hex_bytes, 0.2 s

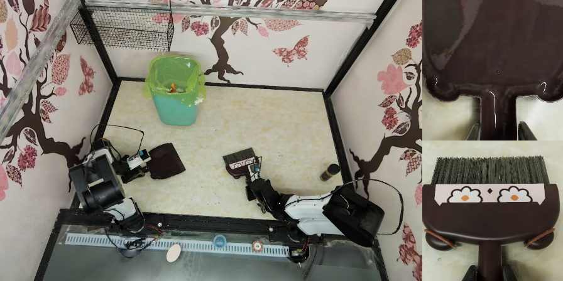R 187 969 371, -26 63 74, 94 0 33, 26. L -286 962 406, 45 86 24, 47 0 -88, 33. Camera 983, 2 86 51, 100 -2 0

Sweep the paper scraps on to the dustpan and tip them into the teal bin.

8047FA8027F98037F96AA8098038047F97F580259C
